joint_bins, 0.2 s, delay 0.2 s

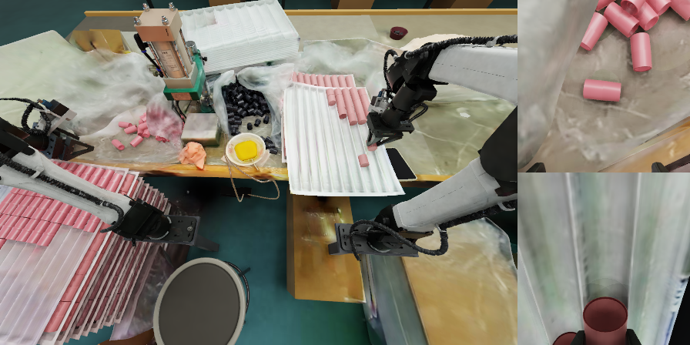R joints -2 94 69 -69 0 -3, 270 -321 91, -6 0 -100, 1 -100 0, 24. L joints 66 108 82 -64 34 95, 229 590 102, 52 -23 -83, -48 -88 -5, 67. Camera -86 1 555, 46 5 -89, 5 -100 -3

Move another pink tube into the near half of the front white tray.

128 128 129 127 128 128 106 123 131 122 137 127 127 186
